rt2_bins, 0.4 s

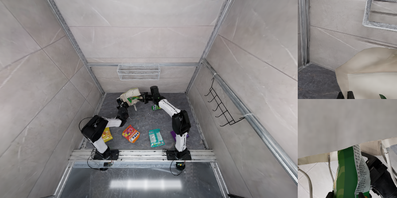R 427 45 271, 24 92 -29, -67 -6 -74, 23. L 436 216 226, 93 36 7, 34 -93 15, 3. Camera -118 -56 906, 64 0 -77, 0 -100 0

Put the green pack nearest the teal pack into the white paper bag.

0 141 133 113 123 139 124 135 128 128 128 128 128 128 255
